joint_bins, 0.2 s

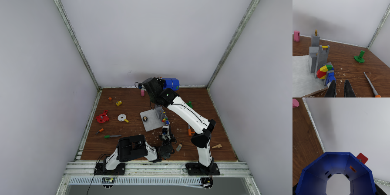R joints 50 116 133 -55 53 -52, 417 -15 377, 91 -14 -38, 36 -17 92, 84. L joints -79 121 51 71 -67 -15, 234 -94 138, 98 -22 0, -21 -94 26, 15. Camera -130 49 910, 64 2 -77, 0 -100 -2

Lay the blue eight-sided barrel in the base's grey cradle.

130 136 127 118 126 128 192 128 127 127 128 128 128 38
